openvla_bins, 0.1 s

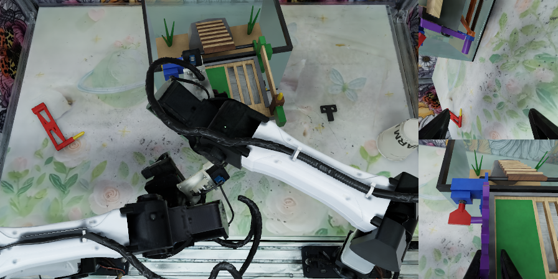R -22 -82 683, -10 -42 90, 98 -17 2, 22. L -68 72 708, 1 -47 88, 50 77 41, 91. Camera 844, -2 -34 -94

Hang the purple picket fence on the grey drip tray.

128 128 128 128 129 128 59 128 128 128 128 128 128 246
